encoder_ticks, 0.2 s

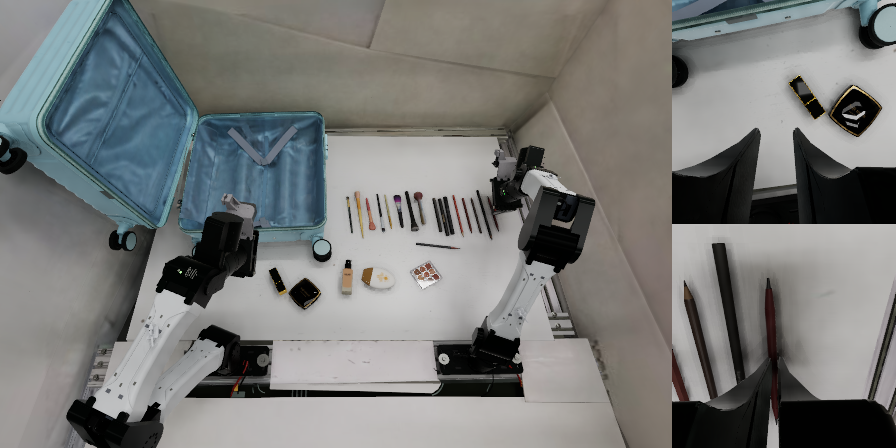R joints -20 122 86 -31 -9 -19, 436 -445 19, 41 2 -91, 4 -100 -1, 6. L joints -22 44 49 -53 -8 -8, 198 248 189, 66 -11 -74, -18 -98 -1, 28. Camera -168 40 965, 51 0 -86, -1 -100 0
1825,3438,3023,1698,1946,1826,6,1797,2554,2607,1444,1959,1952,28

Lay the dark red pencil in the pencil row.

1826,3440,3034,1684,1946,1826,29,1797,2554,2607,1444,1959,1952,28
